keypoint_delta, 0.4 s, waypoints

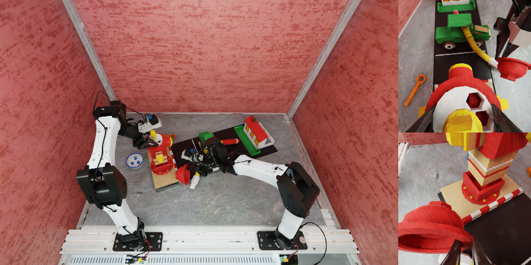R -40 754 403, -81 58 11, 13 0 99, 13. L -188 634 473, 68 71 19, 27 0 -96, 65. Camera 886, 1 78 63, 100 -1 0

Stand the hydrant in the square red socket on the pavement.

R500500500502500512499500487 L499510499489499539511500459
